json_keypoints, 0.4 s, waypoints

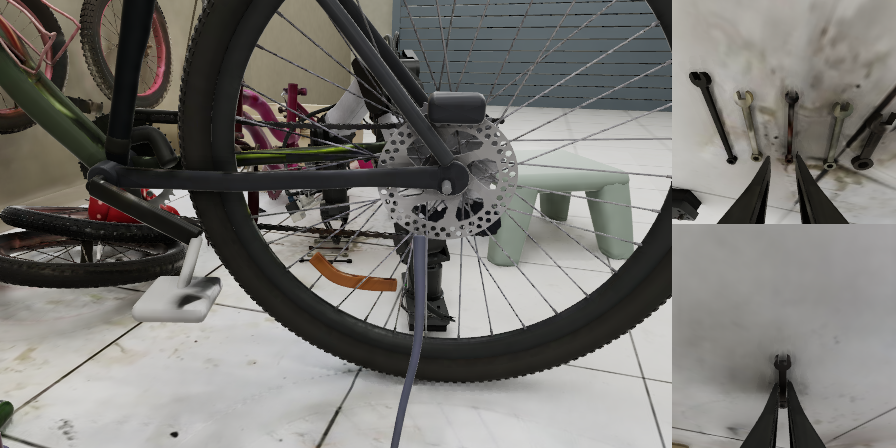R 45 -583 13, 1 1 -100, -21 98 1, 7. L 174 26 33, -3 5 -100, 0 -100 -5, 24. Camera 118 1237 470, 4 -95 -32, -100 -5 0
{"right": {"points": [43.6, -584.1, 133.3, 47.8, -596.1, 13.2, 42.1, -569.7, 13.4]}, "left": {"points": [177.2, 19.5, 152.5, 174.2, 4.1, 31.5, 174.1, 47.8, 33.9]}}

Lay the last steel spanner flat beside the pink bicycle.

{"right": {"points": [39.4, -590.0, 158.3, 42.2, -597.9, 38.2, 38.1, -578.3, 38.4]}, "left": {"points": [194.3, 45.5, 202.7, 193.4, 24.4, 82.4, 193.1, 69.3, 82.9]}}
